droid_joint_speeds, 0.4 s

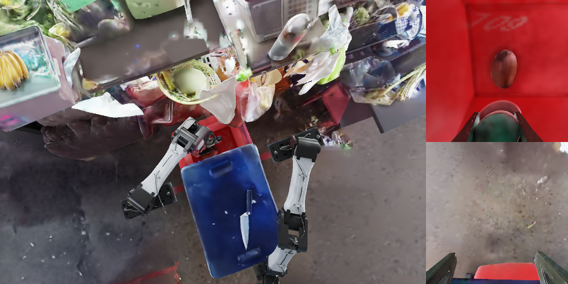R joints 150 190 143 -23 -11 -26, -511 -47 -380, -39 1 -92, 3 100 0, 92. L joints -55 191 89 20 4 36, 179 36 -510, 2 -16 -99, -100 1 -3, 39. Camera 4 -1 867, 13 -1 -99, -35 -94 -4

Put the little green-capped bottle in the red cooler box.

[0.00, 0.00, 0.00, 0.00, 0.00, 0.00, 0.00, -0.02, 0.31, 0.39, -0.07, -0.01, -0.02, 1.00]
